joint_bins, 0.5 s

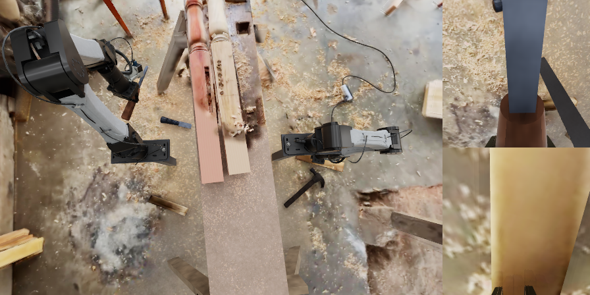R joints -91 201 83 27 0 14, -2 -519 47, 0 0 -100, -97 26 0, 16. L joints 14 110 48 -39 1 39, 226 366 450, -18 -6 -98, -40 -91 13, 29. Camera -109 23 1257, 15 -1 -99, -4 -100 0

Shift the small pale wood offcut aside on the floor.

120 125 142 112 128 125 226 116 87 134 89 128 161 0
